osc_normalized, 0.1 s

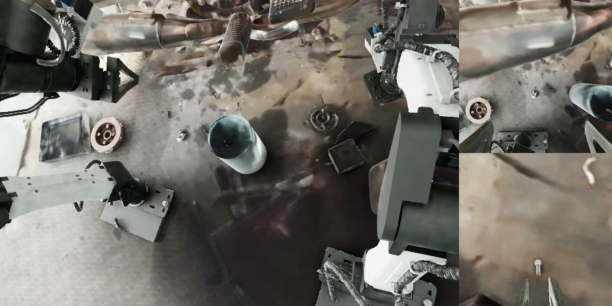R 392 -216 43, 25 14 -96, 58 -81 3, 22. L 197 230 315, 46 0 -89, -1 -100 -1, 94. Camera 49 -192 712, 16 37 -92, 33 -90 -30

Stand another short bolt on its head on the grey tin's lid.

[-0.006, -0.005, -0.011, -0.008, 0.008, 0.011, 0.54, 0.000, 0.000, 0.000, 0.000, 0.000, 0.000, -1.00]
